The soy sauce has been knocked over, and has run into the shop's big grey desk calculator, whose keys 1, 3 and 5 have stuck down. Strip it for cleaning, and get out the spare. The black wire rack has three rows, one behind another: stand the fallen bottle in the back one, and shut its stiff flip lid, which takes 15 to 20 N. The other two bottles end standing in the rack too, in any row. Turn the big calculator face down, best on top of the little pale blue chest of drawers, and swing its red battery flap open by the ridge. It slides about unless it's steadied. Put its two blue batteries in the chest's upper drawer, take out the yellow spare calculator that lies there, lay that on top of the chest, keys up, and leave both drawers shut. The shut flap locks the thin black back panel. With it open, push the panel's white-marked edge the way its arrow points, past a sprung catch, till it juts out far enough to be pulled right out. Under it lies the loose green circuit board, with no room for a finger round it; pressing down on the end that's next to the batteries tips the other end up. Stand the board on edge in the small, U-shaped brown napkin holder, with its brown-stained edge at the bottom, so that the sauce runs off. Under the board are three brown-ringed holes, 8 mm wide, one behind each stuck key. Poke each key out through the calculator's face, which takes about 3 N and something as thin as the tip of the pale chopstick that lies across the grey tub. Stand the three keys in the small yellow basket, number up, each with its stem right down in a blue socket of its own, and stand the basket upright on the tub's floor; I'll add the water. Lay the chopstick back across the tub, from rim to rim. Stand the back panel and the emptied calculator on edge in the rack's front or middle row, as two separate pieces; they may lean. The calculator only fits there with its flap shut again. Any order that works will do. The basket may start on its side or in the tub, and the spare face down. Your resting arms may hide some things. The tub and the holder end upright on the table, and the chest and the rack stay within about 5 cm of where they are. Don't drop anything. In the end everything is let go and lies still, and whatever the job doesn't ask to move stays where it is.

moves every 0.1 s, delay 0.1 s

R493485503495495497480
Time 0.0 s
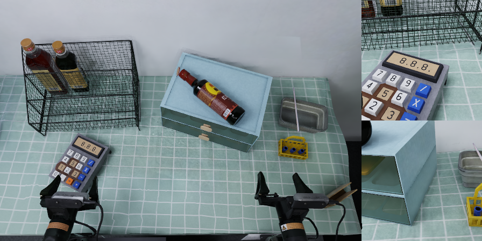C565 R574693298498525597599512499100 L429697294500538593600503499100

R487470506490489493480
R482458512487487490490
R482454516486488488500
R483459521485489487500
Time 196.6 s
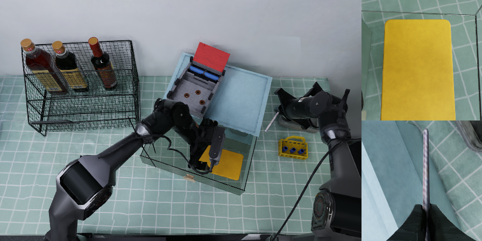C565 R582691350485590541568539438004 L528694312551584485472500404099

R538517509503484478497 L504499502
R538521519503484478496 L504499502
R528517517502489484497 L503500502
R524515523503490486497 L501501501
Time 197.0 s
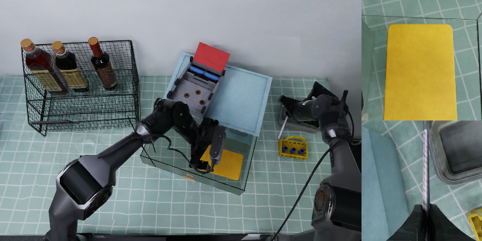C565 R591697351496592540584524452004 L529693313553583485473500404099

R524513531504491487497
R525516537505489485497
R525519538505488485497 L499502500
R522520537504488485497 L499502500
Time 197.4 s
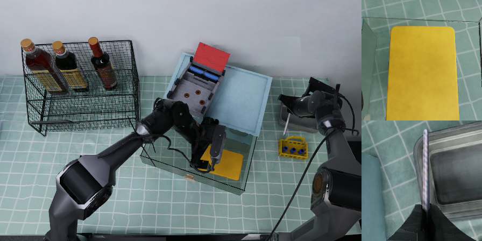C565 R597703360503591541591514461004 L530693313554583486473501404099

R520519534504489486497 L499502499
R515512526504491489497
R511512519504493492496
R508512514503495494496
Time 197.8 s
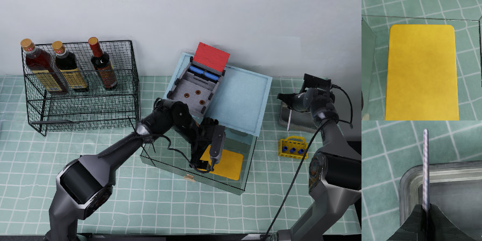C565 R602711368509590542595505469004 L530693313554583485473500404099

R506512513503496495497
R506510511503496495496
R505508509503497496497
R504506507503497497497
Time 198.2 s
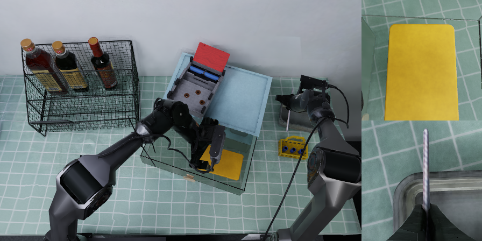C565 R602716370510590543596502472004 L530693313554583485474500404099

R504507505503497497496
R503508504502498497497
R503509503502498498496
R503509503502498498497
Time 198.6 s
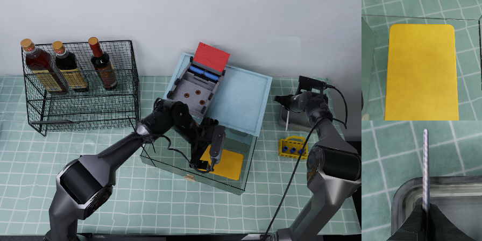C565 R603718371511589544596502473004 L529693313554583485474500404099

R503506503502498498497
R502503503
R502501502
R502501502
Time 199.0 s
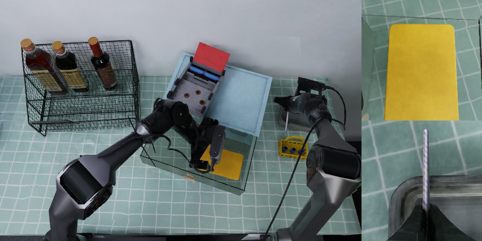C565 R603720371511589544596502473004 L529693313554583485474500404099

R502501502
R502501502
R502501502
R502501502
R502501502
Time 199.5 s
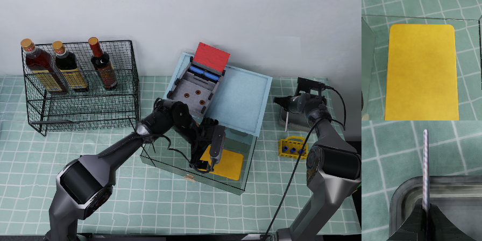C565 R602720371511589545597501474004 L530693313554583485474500404099

R503501502
R503501502501500499514 L502511501
R502500502501500499514 L503523502
R502500501500500499509 L503531503
R502500499 L503535503
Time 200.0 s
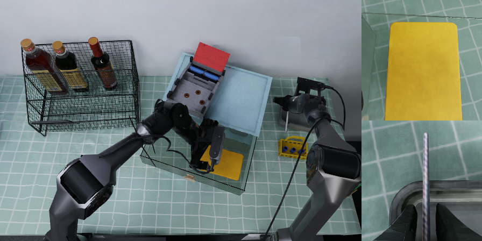C565 R603720372511588546597501475016 L530697313554583486474501403099

R500488496 L503527502
R499479494 L502518501
R499473493 L501512500
R499472495 L501509499
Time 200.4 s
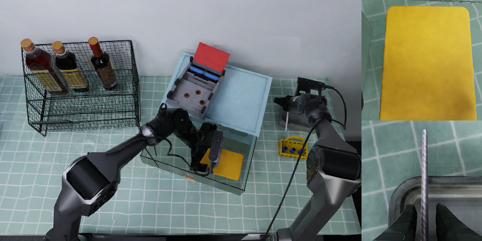C565 R603718371511589545597500475016 L530705314554583486474501403099

R500474497 L501508499
R500478497 L501508499
R500482498 L501507499
R500487499 L500508499
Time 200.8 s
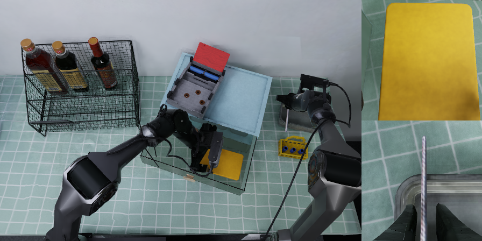C565 R602712369512589545597500475016 L530706314554583486474501403099

R500490500 L500510499
R501491500 L500512499
R501491500 L501513499
R501491500 L501511499
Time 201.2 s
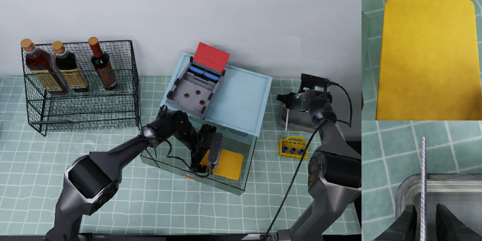C565 R602711369512589545597500475016 L530708314554583486474501403099

R501493500 L500507499
R501496500 L500505499
L500503498
L500503499
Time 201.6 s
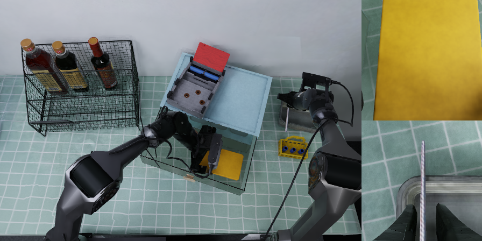C565 R602710369512588545597500475016 L530710314554583486474501403099

L500503498
L500503499
L501502499
hold
hold
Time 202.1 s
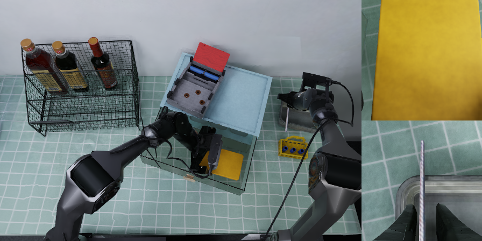C565 R603710369512588545597500475016 L530711314554583486474500403099

hold
hold
L501499500500500500481
L500499500500500500481
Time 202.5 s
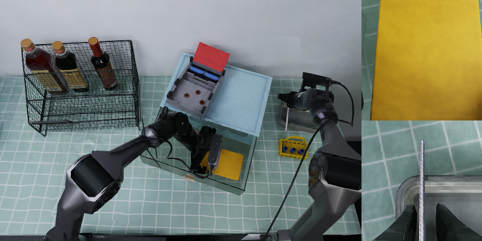C565 R603710369512588545597500475016 L530711314554583486474500403094

L500499500501500500491
L500499501501500499493
L500499500500500499493
L500499500500500500493
hold
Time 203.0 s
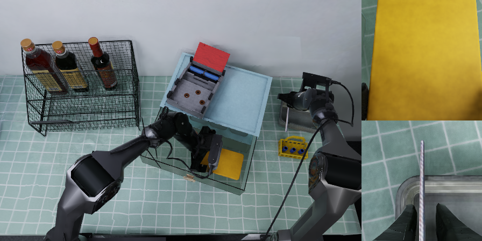C565 R603710369512588545597500475016 L530711314554583486474500404088

hold
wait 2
R500500500500500501540 L500485500
R500500500500500500540 L500470500
R500500500500500500540 L500463500
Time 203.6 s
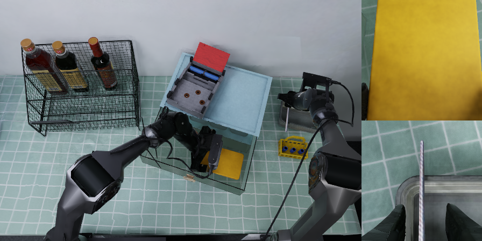C565 R603709369512588545597500475041 L530710314554583486474500403088

R499500500500500500540 L499454499
R499500500500500500535 L499451499
R499500500500500500518 L498455499
R499500500500500500505 L497454499498496497490
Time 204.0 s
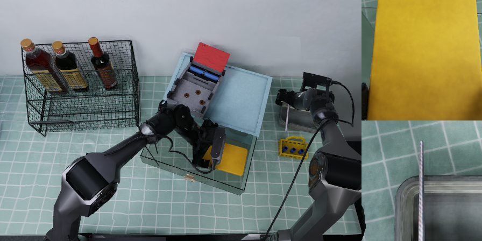C565 R603709369512588545597500475096 L531698314554583486474500403088

L496453498495492495490
L497458499495491494490
R497485498501500501500 L497463500494490493490
R494471496502501502500 L497468501492489493490
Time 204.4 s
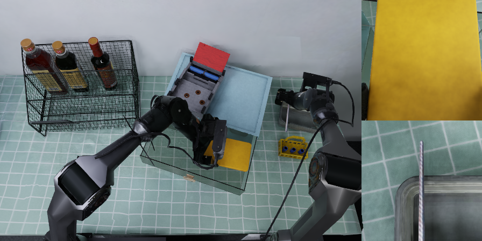C565 R603709369512588545597500475098 L531686313558580486480497402088

R492460495502501502500 L496470501491489493490
R494470497 L496479500493492495490
R487475491503502504500 L496480499493492494490
R480478485506504507500 L495480499492491494490
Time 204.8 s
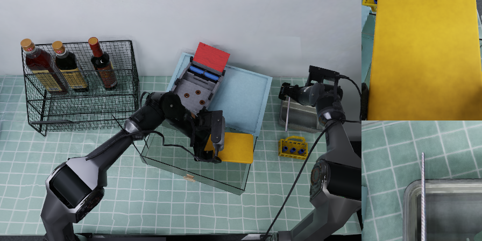C565 R602697368511587548596502473098 L531679313565575486490490401088

R473475480508505509500 L495477499491489493490
R480483486506504507500 L496481501493492494490
R480484485507504507500 L496480502493491493490
R478484481507505508500 L496479503493490493490
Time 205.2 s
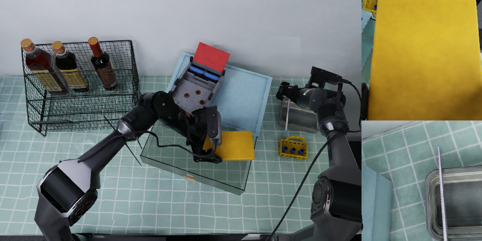C565 R595689362507584554595511469098 L530674312569571485497482402088

R474481476509506510500 L495476503492488492490
R481486484507504508500 L496480504494491494490
R480487484508504509500 L496478504493490493490
R476487480510504510500 L495476504492489492490
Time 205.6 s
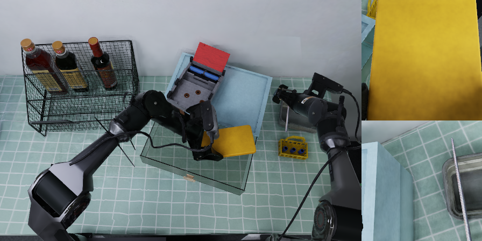C565 R589683355503580560591522466098 L529670312575565486505474403088

R476487478510505510500 L494476504491488492490
R471484485513505512500 L493472504490487490490
R468483491516505513500 L492469505488485489490
R465481500519505514500 L490466505486484487490
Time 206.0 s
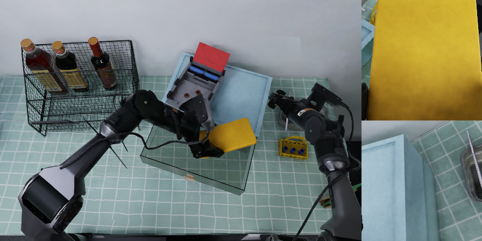C565 R580677348498572570586537465098 L527664313581558489514464408088

R464481507521504514500 L489464506485483487490
R464479510522503514500 L488464506485484486490
R464478509521501514500 L487465506485484486490
R464477505521499514500 L486466506485485486490
